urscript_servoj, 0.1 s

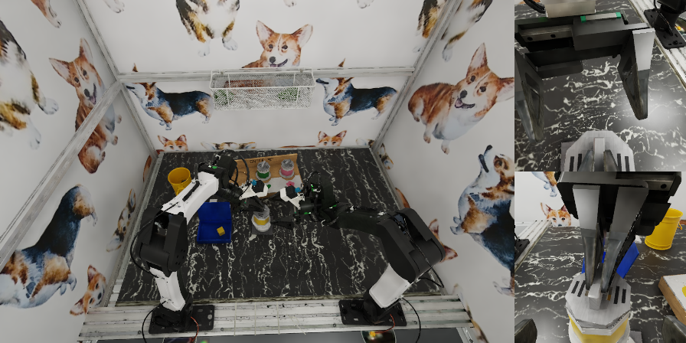R joints 29 97 49 24 -62 -23, 297 1 164, 0 98 -19, 100 0 2, 90. L joints -22 104 85 -59 57 76, 298 43 176, -19 -81 -55, -98 22 2, 8. Camera -119 58 878, 64 -1 -77, -3 -100 -1
servoj([0.5018, 1.6956, 0.8473, 0.4243, -1.0863, -0.4074]) # right
rq_move(1) # right
servoj([-0.3852, 1.8226, 1.4822, -1.0349, 0.9913, 1.3262]) # left
rq_move(233) # left

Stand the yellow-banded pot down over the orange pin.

servoj([0.5883, 1.7592, 0.8353, 0.5942, -0.9704, -0.2875]) # right
rq_move(0) # right
servoj([-0.3834, 1.7977, 1.4832, -1.0311, 1.0172, 1.3197]) # left
rq_move(255) # left
